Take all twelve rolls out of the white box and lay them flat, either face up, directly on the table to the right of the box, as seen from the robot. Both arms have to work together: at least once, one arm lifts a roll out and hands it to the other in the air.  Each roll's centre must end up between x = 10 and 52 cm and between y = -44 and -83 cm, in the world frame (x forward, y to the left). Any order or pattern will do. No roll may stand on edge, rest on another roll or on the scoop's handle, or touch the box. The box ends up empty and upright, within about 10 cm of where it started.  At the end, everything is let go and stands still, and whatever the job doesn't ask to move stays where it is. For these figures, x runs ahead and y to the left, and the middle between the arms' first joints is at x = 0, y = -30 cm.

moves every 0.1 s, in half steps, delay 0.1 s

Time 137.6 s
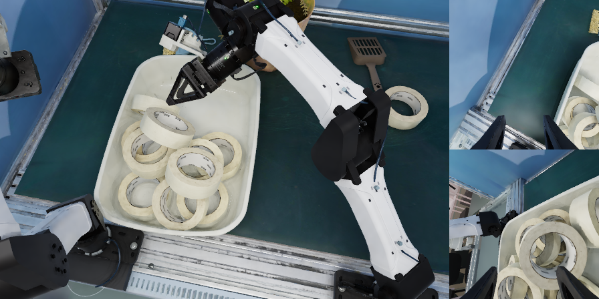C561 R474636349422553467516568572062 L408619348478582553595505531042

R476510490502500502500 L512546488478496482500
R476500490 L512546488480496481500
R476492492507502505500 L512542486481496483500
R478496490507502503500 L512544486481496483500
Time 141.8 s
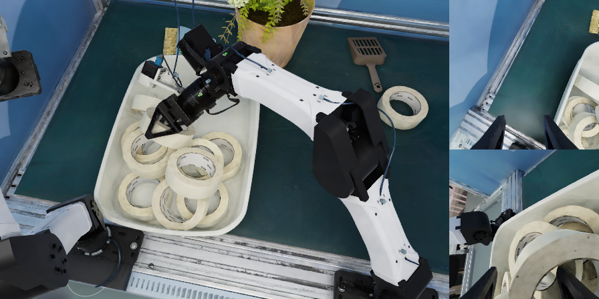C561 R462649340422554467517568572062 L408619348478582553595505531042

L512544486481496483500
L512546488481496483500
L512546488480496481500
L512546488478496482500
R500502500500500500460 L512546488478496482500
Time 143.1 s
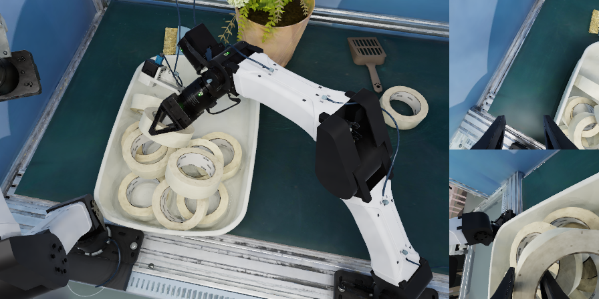C561 R463648340422554468517567572024 L408619348478582553595505531042

L512544486481496483500
L512544486481496483500
R498490500 L512546488478496482500
R496480503 L512546488478496482500
R495452505 L512546488480496481500
R493426505 L512544486481496483500
R501408504 L512544486481496483500
R514420497493500497490 L512546488481496483500
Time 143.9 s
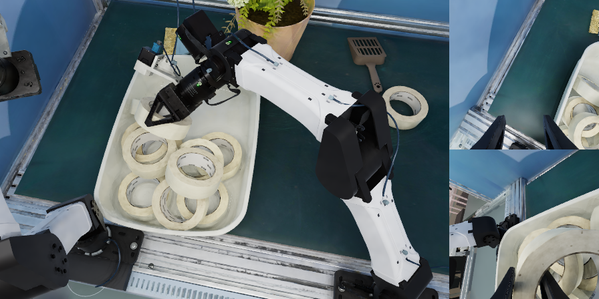C561 R462638341420553471516565575024 L408619348478582553595505531042

R547450491488504488490 L512546488478496482500
R576468492485508485490 L512546488480496481500
R595488488487510484490 L512546488480496481500
R608474488494512489490 L512544488481496483500
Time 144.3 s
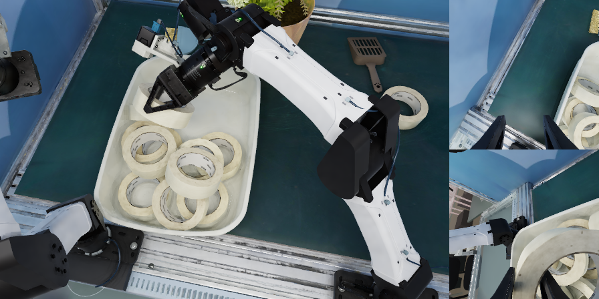C561 R468630339422555470521567571024 L408619348478582553595505531042

R603458486503512495490 L512546488478496482500
R569458489508508500490 L512546488478496482500
R564474486506506501490 L512544488480496481500
R568490485506508497490 L512542486481496483500
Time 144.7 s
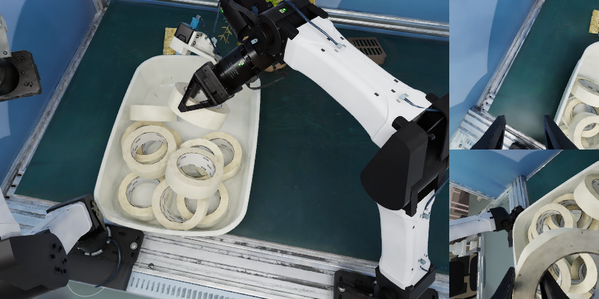C561 R483624337422558476528566570024 L408619348478582553595505531042

R580500481503510495490 L512544486481496483500
R560492493506508499490 L512544486481496483500
R563490508510512498490 L512544488480496481500
R567500518509516496490 L512546488480496481500
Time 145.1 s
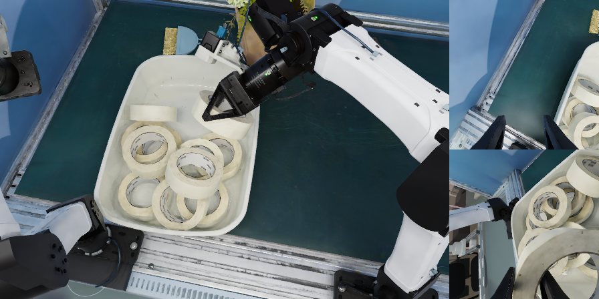C561 R493624334423560480534565568024 L408619348478582553595505531042

R564510516505516493490 L512546488478496482500
R566512536504522489490 L512544488481496483500
R563512551506526489490 L512544488481496483500
R561516552504526487490 L512544486481496483500
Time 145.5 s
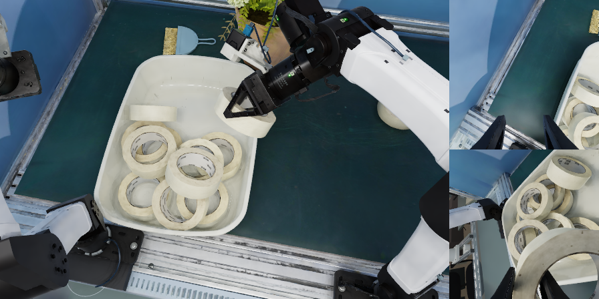C561 R504626338424565489544562565024 L408619348478582553595505531042

R568518556503530485490 L512546488480496481500
R568516558503532485490 L512546488480496481500
R567514554503532485490 L512546488478496482500
R571514554501534485490 L512546488478496482500
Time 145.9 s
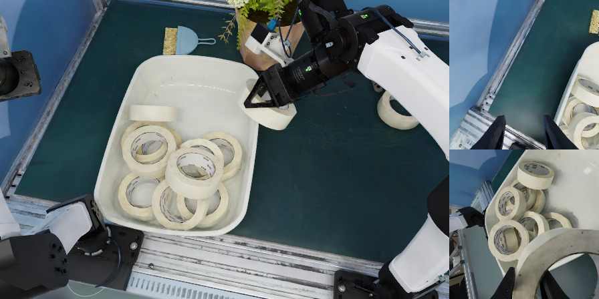C561 R514630346429571501559558557024 L408619348478582553595505531042

R576514555501534484490 L512544488481496483500
R573512551501534485490 L512544486481496483500
R578512548501534484490 L512544486481496483500
R582514545501536484490 L512546488480496481500
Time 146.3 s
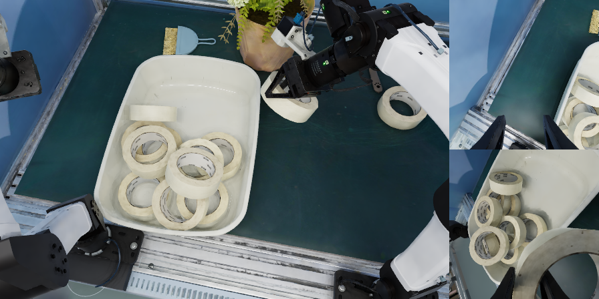C561 R525633354436576513572553546024 L408619348478582553595505531042

R579512542501534485490 L512546488480496481500
R583512541501536485490 L512546488478496482500
R587510540501536485490 L512546488478496482500
R584508537501534485490 L512544488481496483500
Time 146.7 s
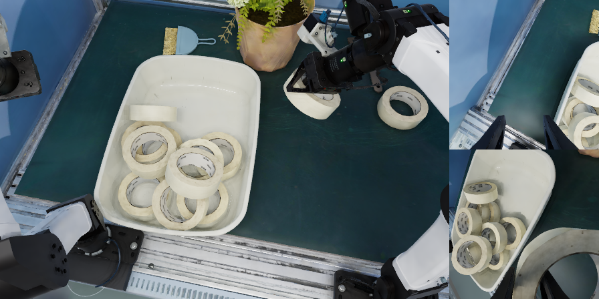C561 R536636359444580521581548534024 L408619348478582553595505531042

R588508536501534484490 L512544486481496483500
R590510536501536484490 L512544486481494483500
R586510533501534484490 L512546488478496482500
R587510538499534486490 L512546488480496481500
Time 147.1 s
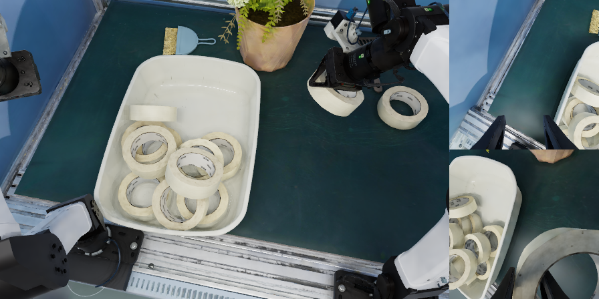C561 R550638365456584531590541517024 L408619348478582553595505531042

R586510547499534486490 L512546488480496481500
R589510552499534486490 L512544488481496483500
R589514562499534484490 L512546488480496481500
R588520567497532484490 L512546488480496481500
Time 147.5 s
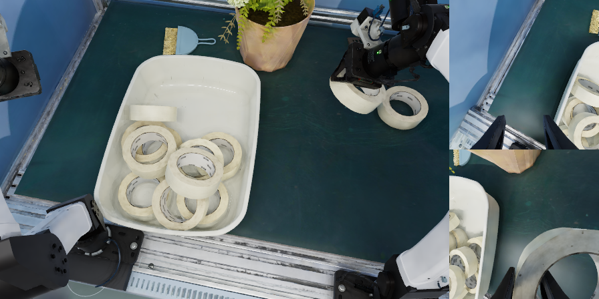C561 R563639370467587537594535502024 L408619348478582553595505531042

R588524567497530484490 L512546488480496481500
R569520552496524489490 L512546488478496482500
R572520547496524489490 L512546488478494482500
R578520546496526489490 L512540488483496485500
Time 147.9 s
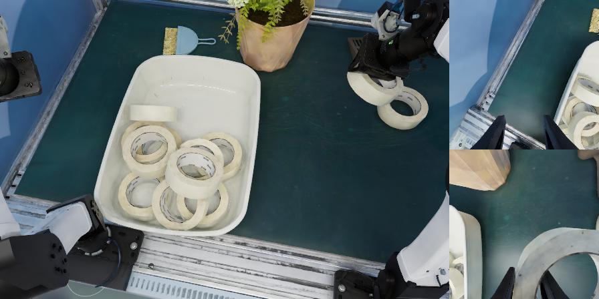C561 R573642378477589539595530490024 L409620348479583552595505531042

R589524550495528487490 L510534488485496487500
R577524538494524489490 L510532488487496486500
R580526534494524489490 L510532488487496486500
R582526533493526487490 L512532488487496486500
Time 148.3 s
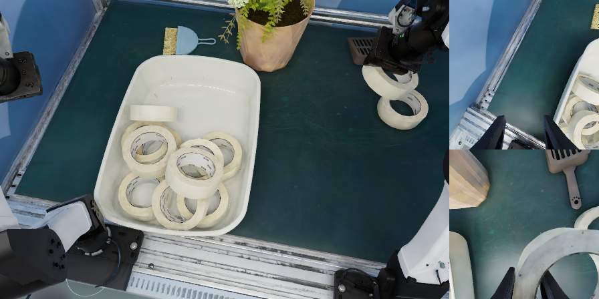C561 R584644384485590541594525479024 L408621348479584551595504531042

R593528537493528487490 L512532488487496486500
R579528530494524489490 L512532488487496486500
R584532523491526487490 L512532488487496486500
R587532520491526487490 L512532488487496486500
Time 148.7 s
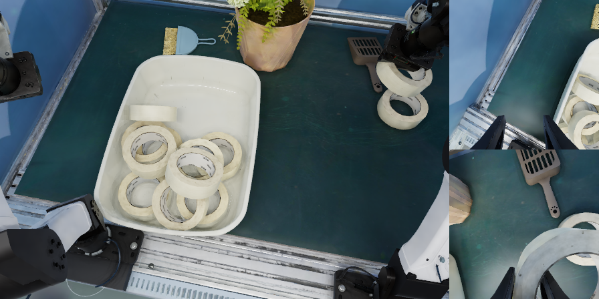C561 R595647388493591541592521468024 L409621348480584550595504531042

R599532526491530487490 L510530490488496488500
R583530519492524489490 L507524493490498490500
R588534512491526487490 L503514495495498493500
R589536507490526488490 L504510497
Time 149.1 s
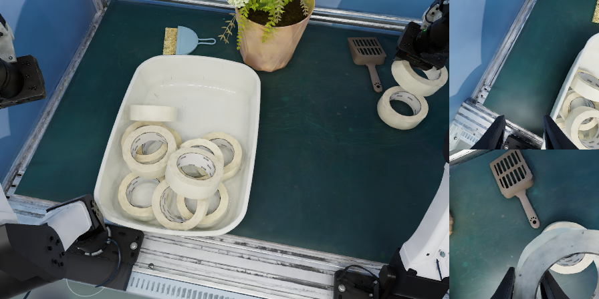C561 R606650391502592540589517457024 L410624347483587547595501532042

R600536511491528487490 L502508498
R583534511492524489490 L502506498
R590538501490526488490 L502506498
R591536499490526488490 L502506498
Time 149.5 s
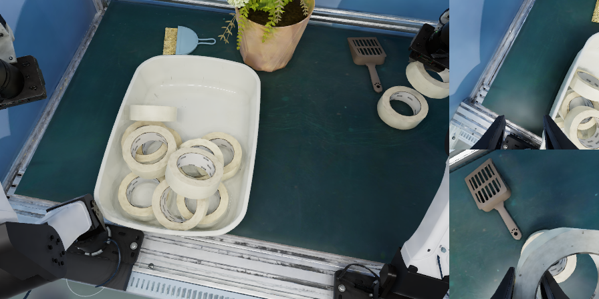C561 R616653393509592538585513449024 L410624347483587546595501533042

R602538501489528486490 L502506498
R585536498490524490490 L502506498
R588542489490526488490 L502506498
R589548485488526488490 L500504498
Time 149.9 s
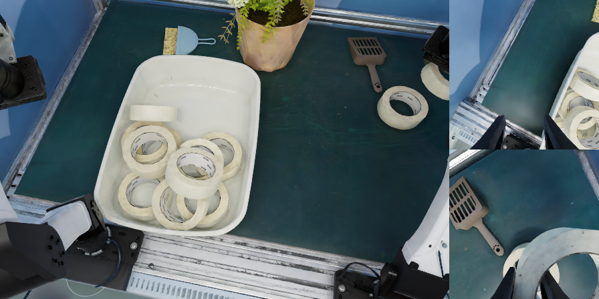C561 R629657394517592535578508439024 L410625347484587546594500533042

R593548486490528488490 L500504498
R578542491492522489490
R565548490492520489490
R554546496494516491490
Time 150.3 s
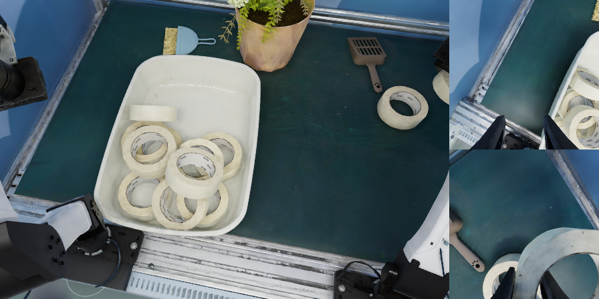C561 R639662392523593530572504431024 L410625347484588546594500533042

R551550498494514491490
R542556496494512491490
R538556495493510493490
R535548493493510493490
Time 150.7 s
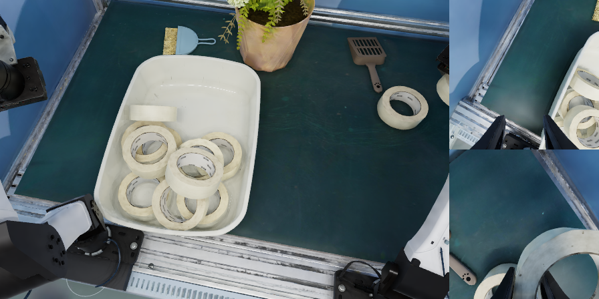C561 R642666392526592529570503429024 L410625347484588546594500533042

R533540494495508493490
R529542492493508493490
R525546491493506495490
R523546492493506495490
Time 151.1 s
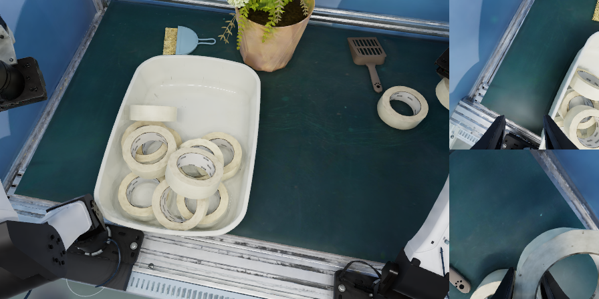C561 R643668393527592529569502428024 L410625347484588546594500533042

R522548490493506495490
R523540492493506495490
R523530492495506495490
R525524493495506495490
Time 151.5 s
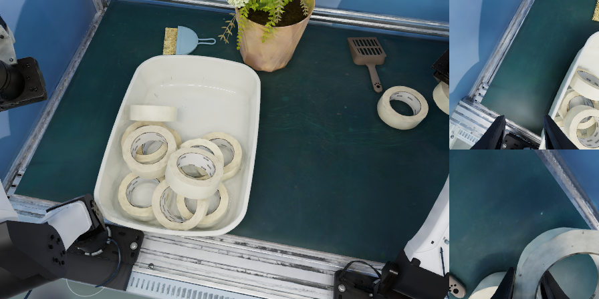C561 R643671392527592529569502428024 L410625347484588546594500533042

R523526492493506495490
R523524492493506495490
R523524492493506495490
R523522492493506495490
R523524492493506495490
R523524492493506495490
R523524492493506495490
R523522492493506495490
R523524492493506495490
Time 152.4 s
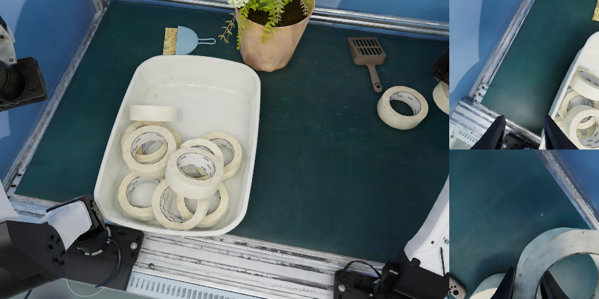C561 R643671392527592529569502428024 L410625347484588546594500533042

R521520492495506497490
R517514495495506497490
R515512495495504497490
R515512495495504497490
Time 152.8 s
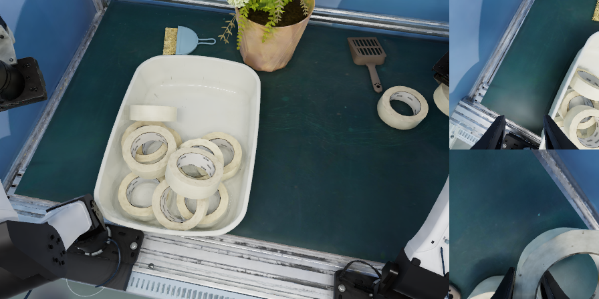C561 R645672392528592527568501427024 L410625347484588546594500533042

R513512495495504497490
R514512497495504497490
R514512497495504497490
R513512495495504497490
R513512495495504497490
R513512495495504497490
R513512495495504497490
R513512495
R513512495
R511510496
R509506496
R506500497
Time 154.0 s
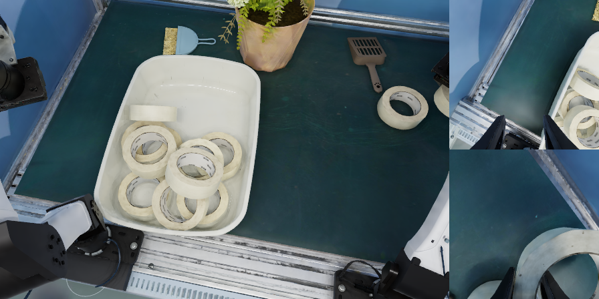C561 R646674392529592526568499426024 L410625347484588546594500533042

hold
hold
hold
hold
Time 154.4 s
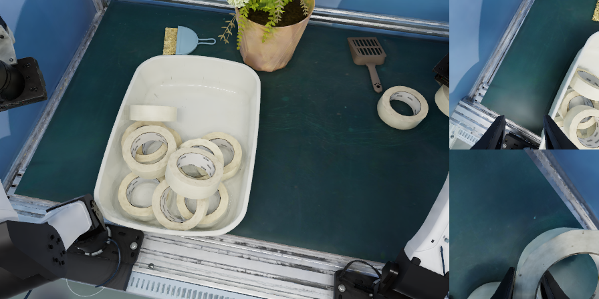C561 R646674392530592526567499426024 L410625347484588546594500533042

hold
hold
hold
hold
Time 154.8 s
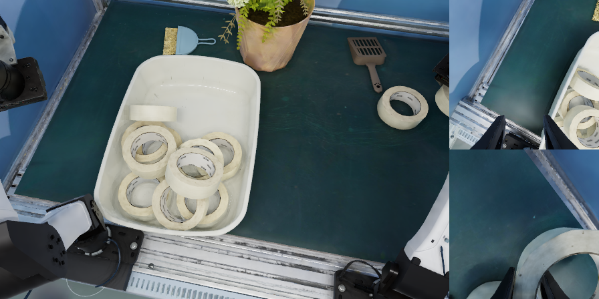C561 R646674391530592525567499426024 L410625347484588546594500533042

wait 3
R498506500502500498490
R496512499
R496518499503500495490
R494514499
R496504503506500497490
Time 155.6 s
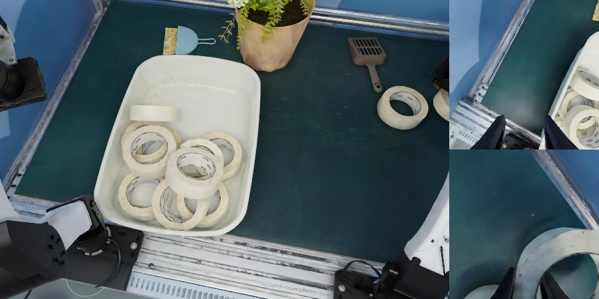C561 R646679390530593523567497426024 L410625347484588546594500533042

R500494508509500494490
R500496508509500494490
R497500505507500497490
R499488506507500497490
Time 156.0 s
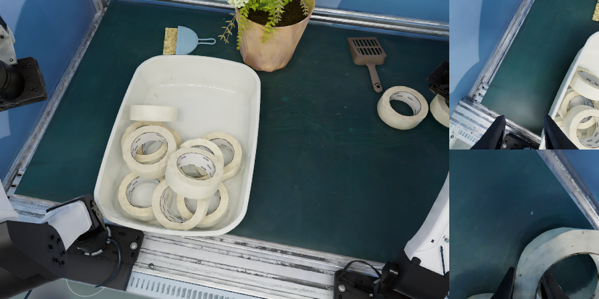C561 R646682389530592523566497425024 L410625347484588546594500533042

R500488508507498497490
R497492507507498497490
R497500505506498497490
R496502503
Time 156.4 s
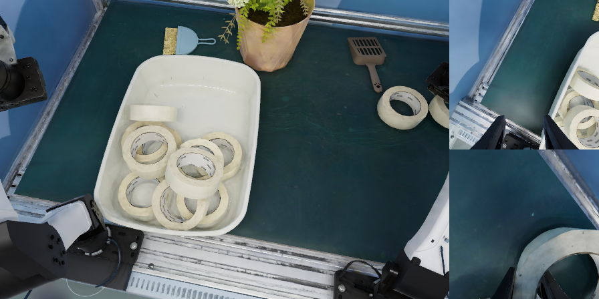C561 R646683390531592524566497425024 L410625347484588546594500533042

R497496505506498497490
R497500505
R496504503
R496510503
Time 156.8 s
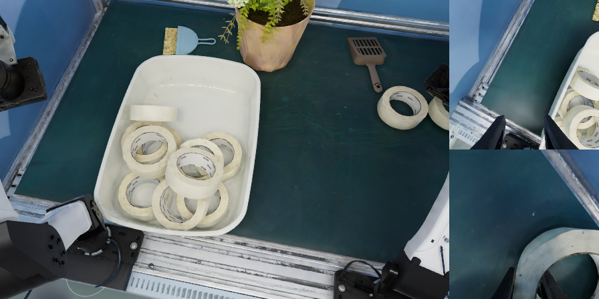C561 R647684390532592525566497425024 L410625347484588546594500533042

R500500500500500500490
R500500500
hold
hold
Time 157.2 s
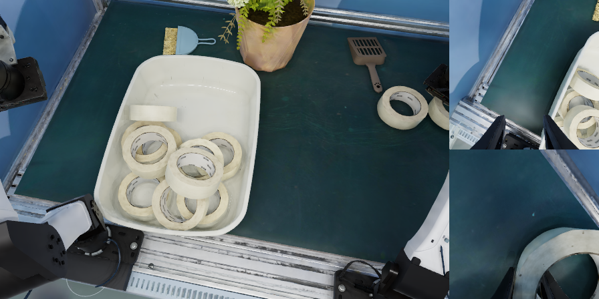C561 R647684390532591525566497425024 L410625347484588546594500533042

hold
L505502505500498498523
L510504508501494494523
L524510518503486483512
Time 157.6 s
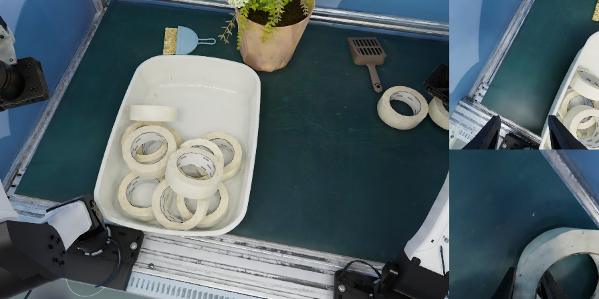C561 R647684390532591525566497425024 L410625347484588545594499534064

L536514528503478473500
L548518536503468465500
L552520539504462458500
L556522536504458455500
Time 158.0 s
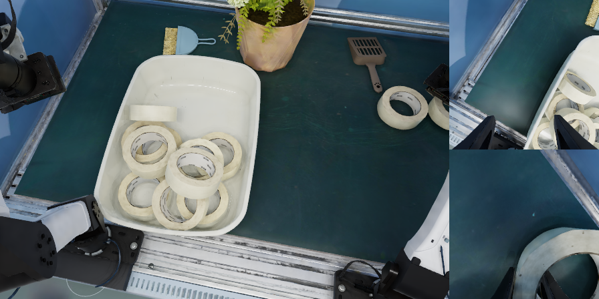C561 R646684390532591525566497425024 L417629351492589544590487542064

L558520536502456455500
L561520533499454453500
L565520532495454454500
L566522526493454454500
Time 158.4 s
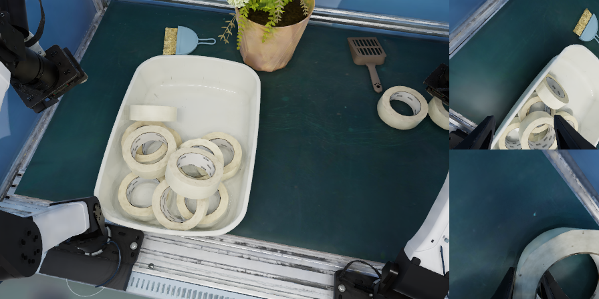C561 R646684390532592525567497425024 L426633355503590543576470558064

L568522524491454455500
L568524517488452458500
L570524515486452458500
L570526513482452459500
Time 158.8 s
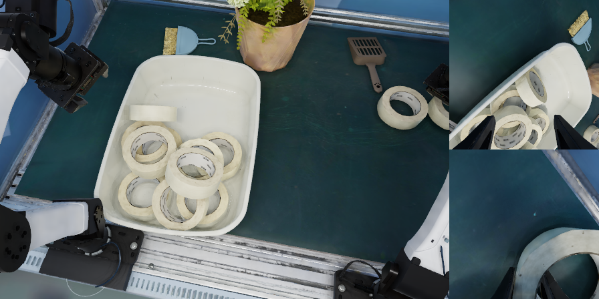C561 R646684390532592525567497425024 L437637358513591539556461573064

L565524510483454463500
L548518507485464472500
L538520505488470478500
L528522507491476483500
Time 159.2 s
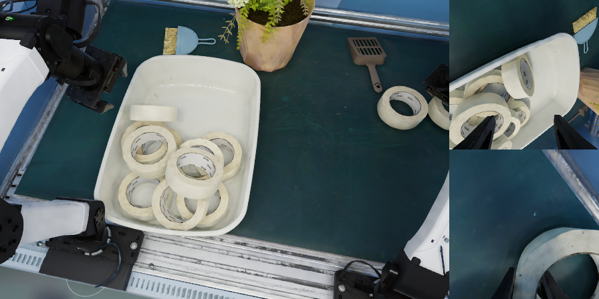C561 R646684390532592525567497425024 L446640359520591536537459583064

L525526505491482487500
L525524505492486489500
L522518506492488491500
L517518505495490495500
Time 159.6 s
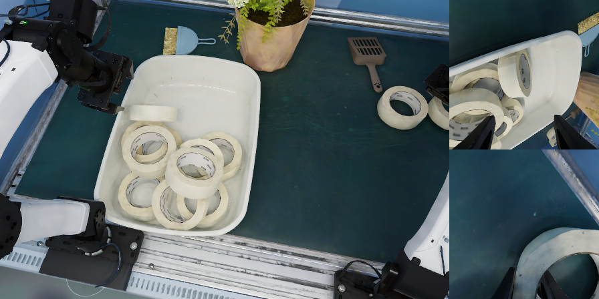C561 R646684390532592525567497425024 L449644360522591534529460587064

L513518504495494497500
L511520502495496497500
L509518504
L509514502
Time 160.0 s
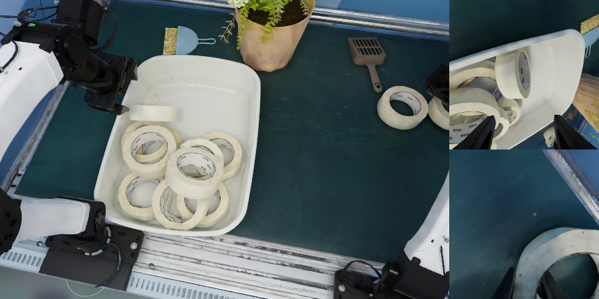C561 R646684390532592525567497425024 L450646360523591534526460588064

L508510498
L506506497
L505506495
L505506495
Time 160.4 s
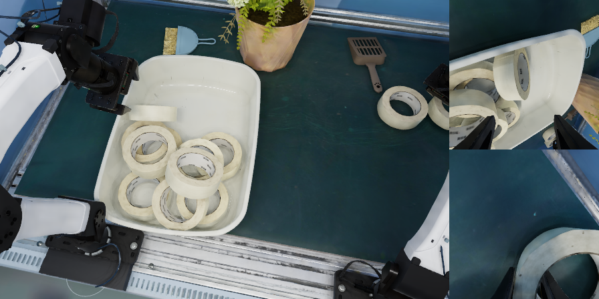C561 R646684390532592525567497425024 L451647361523591534526460588064

L505506495
L505506495
L505506495
L503506495
L501504496
L499504496
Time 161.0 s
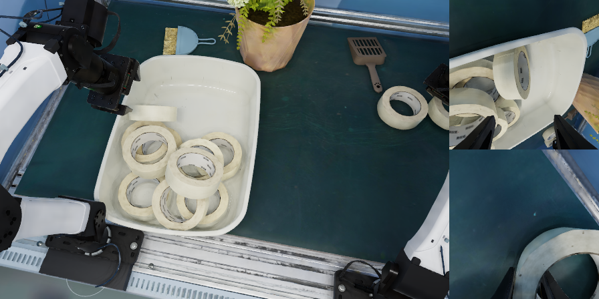C561 R646684390532592525567497425024 L451647361524591534526461588064

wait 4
L500500500498504502500
L502500502499508504500
L506498509498520509500
L509492517498534511500
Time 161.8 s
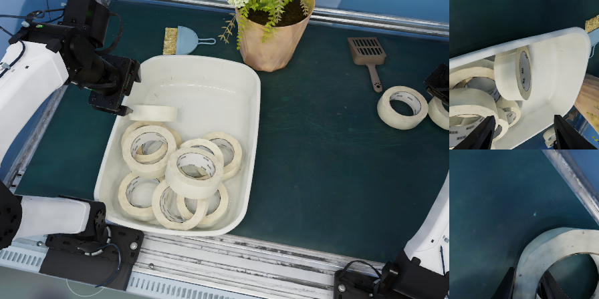C561 R646684390532592525567497425024 L452649360523592531528463589064

L513484526500544512500
L515480528502552512500
L517482525502556512500
L519486523500560512500
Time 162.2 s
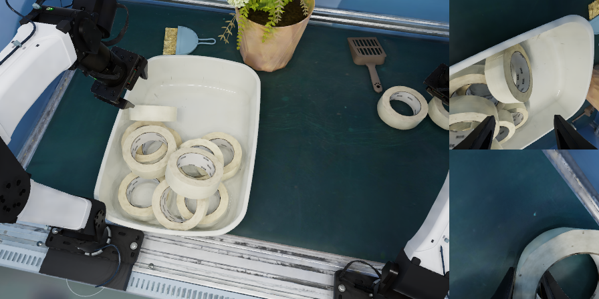C561 R646684390532592525567497425024 L453648365524594525545467583064

L519488523500562510500
L519490523500562508500
L518492521501562506500
L518494519501562506500
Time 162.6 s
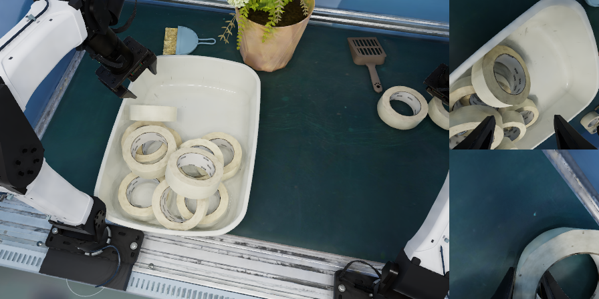C561 R646684390532592525567497425024 L456648371525595516570471566064

L520496521501562504500
L520498521500564502500
L520500521500564500500
L520502519500564500500
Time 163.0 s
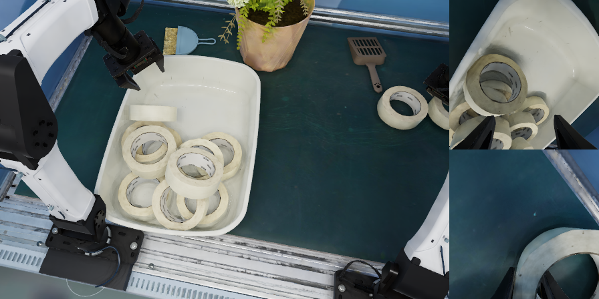C561 R646684390532592525567497425024 L459650375527596507586473544064

L519502517502562498500
L521504516502562498500
L521506516501562496500
L522508518501564494500
